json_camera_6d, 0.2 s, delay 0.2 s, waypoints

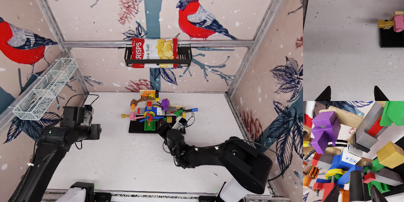R 59 119 788, -27 -55 79, 52 60 61, 43. L -277 141 689, 3 13 99, 100 0 -3, 59. Camera 802, -2 -70 -72
{"right": {"position": [0.059, 0.119, 0.788], "rotation": [0.808, -0.575, -0.124, 0.521, 0.601, 0.606], "gripper": 0.043}, "left": {"position": [-0.277, 0.141, 0.689], "rotation": [0.006, -0.992, 0.126, 1.000, 0.002, -0.031], "gripper": 0.059}}

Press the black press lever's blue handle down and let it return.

{"right": {"position": [0.127, 0.120, 0.749], "rotation": [0.883, -0.448, -0.140, 0.429, 0.648, 0.630], "gripper": 0.044}, "left": {"position": [-0.277, 0.140, 0.688], "rotation": [0.019, -0.992, 0.121, 0.999, 0.014, -0.038], "gripper": 0.060}}
